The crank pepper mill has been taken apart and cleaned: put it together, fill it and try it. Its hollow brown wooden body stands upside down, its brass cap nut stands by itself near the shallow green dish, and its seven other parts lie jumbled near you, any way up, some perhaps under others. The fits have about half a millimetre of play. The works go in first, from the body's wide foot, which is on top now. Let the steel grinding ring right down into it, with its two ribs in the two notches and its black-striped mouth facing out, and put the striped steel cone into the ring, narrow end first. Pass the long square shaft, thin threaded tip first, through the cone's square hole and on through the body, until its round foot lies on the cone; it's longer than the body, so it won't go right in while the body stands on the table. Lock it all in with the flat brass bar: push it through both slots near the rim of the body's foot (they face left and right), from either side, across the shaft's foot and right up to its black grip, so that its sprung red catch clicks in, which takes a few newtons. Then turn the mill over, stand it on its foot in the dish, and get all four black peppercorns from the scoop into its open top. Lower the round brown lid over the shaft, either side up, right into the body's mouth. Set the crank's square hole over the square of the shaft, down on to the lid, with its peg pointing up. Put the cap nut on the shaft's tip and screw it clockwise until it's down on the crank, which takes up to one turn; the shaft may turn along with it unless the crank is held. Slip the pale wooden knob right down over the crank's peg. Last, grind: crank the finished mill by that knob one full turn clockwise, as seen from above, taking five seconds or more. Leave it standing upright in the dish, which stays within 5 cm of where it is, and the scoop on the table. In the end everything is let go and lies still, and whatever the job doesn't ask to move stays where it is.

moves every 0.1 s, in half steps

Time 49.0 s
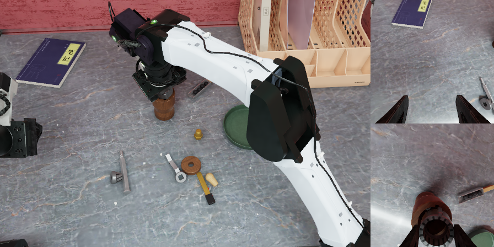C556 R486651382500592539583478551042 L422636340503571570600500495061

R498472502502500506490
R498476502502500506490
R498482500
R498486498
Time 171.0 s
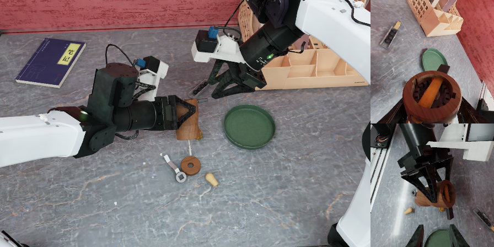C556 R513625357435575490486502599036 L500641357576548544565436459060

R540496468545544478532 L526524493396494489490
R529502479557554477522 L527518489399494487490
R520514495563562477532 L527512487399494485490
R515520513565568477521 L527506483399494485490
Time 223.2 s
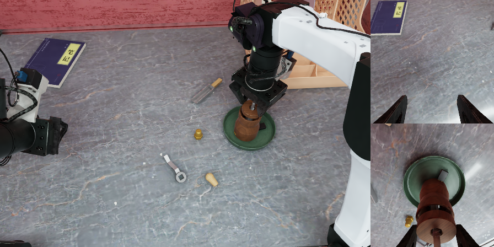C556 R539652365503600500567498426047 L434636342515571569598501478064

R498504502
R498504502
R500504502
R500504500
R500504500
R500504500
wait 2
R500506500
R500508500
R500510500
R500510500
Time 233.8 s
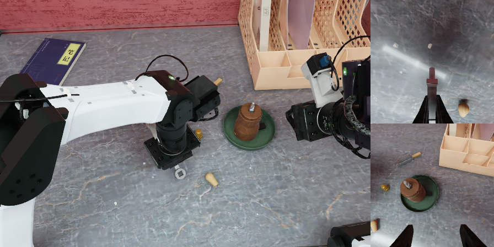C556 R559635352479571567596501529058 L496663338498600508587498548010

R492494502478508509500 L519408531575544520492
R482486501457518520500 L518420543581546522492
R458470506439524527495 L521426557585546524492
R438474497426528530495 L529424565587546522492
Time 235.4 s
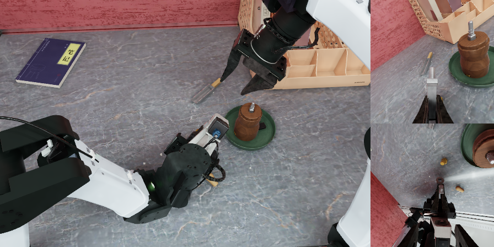C556 R523623358453588495583542463045 L511654350535523591579545459010

R499520480482500501500 L527402513549520482492
R501522482484500499500 L526400509533512476492
R501520484486500499500 L520420507523506477492
R500516490490500500500 L512440507515502481492
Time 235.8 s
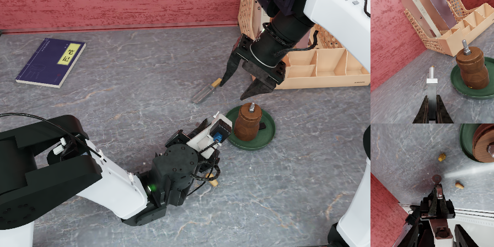C556 R522625356452587490582540460045 L513649350541511591577549459010

R500508496 L510448506513502481492
L508454506511500483492
L508462506507500484492
L506472504505500488492
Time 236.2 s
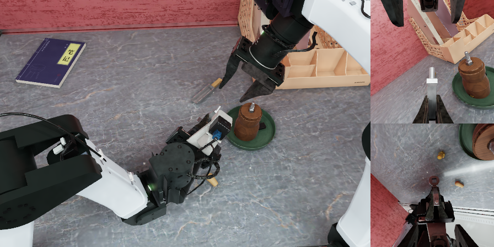C556 R522625355452587488582540460045 L514644351542505591579547461010

L504482504502500492492
L502492502
hold
hold
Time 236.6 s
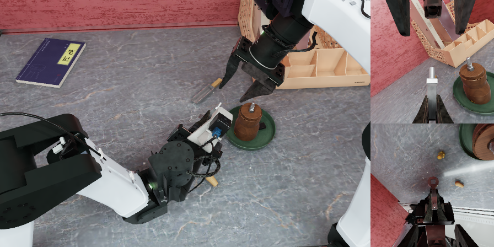C556 R522625355452587488582540460045 L515643351542502591580545462010

hold
hold
hold
R488516495
R478530491504500502500
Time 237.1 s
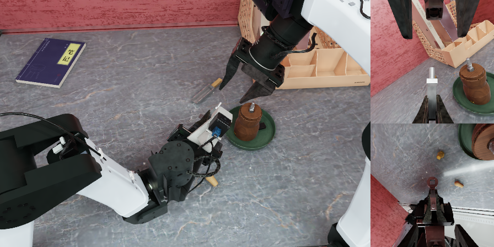C556 R522627354453587487583539459045 L515643351542502591581545461010

R476528491
R472516497510500504500
R474498507516500507500
R476496505516500507500
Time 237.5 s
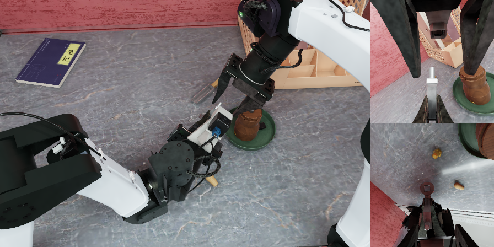C556 R519635353453587484583537458045 L515643351542502591581545461010

R480492503516500507500
R484490503514500505500
R484488505514500505500
R484490505514500505500
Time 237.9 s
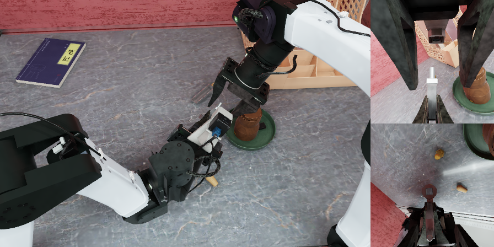C556 R517637352453587486583538459045 L515643351542503591581545461010

R486494503512500505500
R488492501512500505500
R490486504512500505500
R492480504512500505500
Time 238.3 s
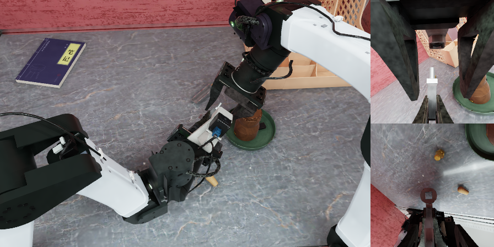C556 R516639352453587486583538458045 L515643351542503591581545461010

R494476504512500505500
R494476504512500505500
R496476502512500503500
R496478502512498503500
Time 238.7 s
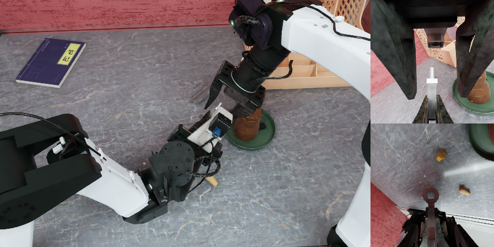C556 R516638352452587487582540459045 L515643351542503591581545461010

R496480502510498502500
R500490504
R500498504
hold
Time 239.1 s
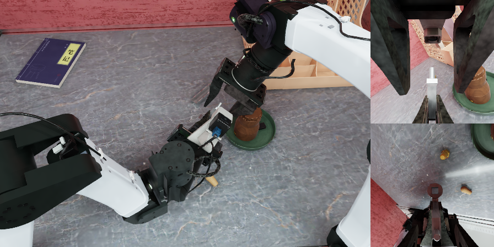C556 R515636352451587490582542460045 L515643351542503591581545461010

hold
hold
hold
R500500500500500500460
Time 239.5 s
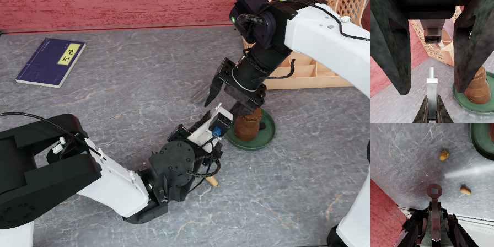C556 R515636352451587490582541460034 L515643351542503591581545461010

R500500500500500500460
R500500502500500500477
R500500502500500500491
R500500502500500500491
R500500502500500500491
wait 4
L498500500500500500514
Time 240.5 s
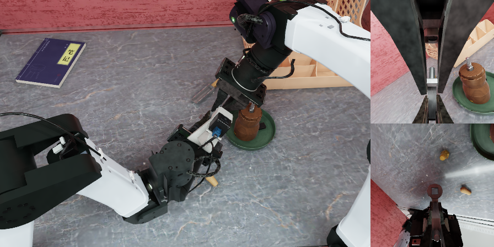C556 R515636352451587490582541460010 L515643351542503591581545461010

L498500500500500500514
L498498500500500500512
hold
hold
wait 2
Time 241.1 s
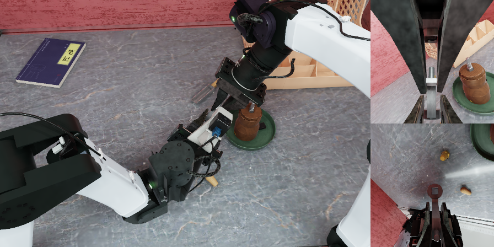C556 R515636353451587490582541461010 L515643351542503591581545461022

hold
hold
L500504500
L500504500
L500504500
L500504500
hold
L500504500
L500504500
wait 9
R514482503512498491491 L489502475
R528462505523498481491 L478502453
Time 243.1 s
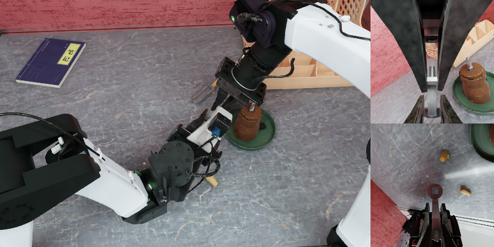C556 R516636353453588492583541461010 L514644350542504590580545461022

R550450506542496466491 L443498437484492497509
R566444501556494455491 L417484430468482490509
R582448496565492447491 L380474452461474484513
R594456499569494443491 L355488471455470488509
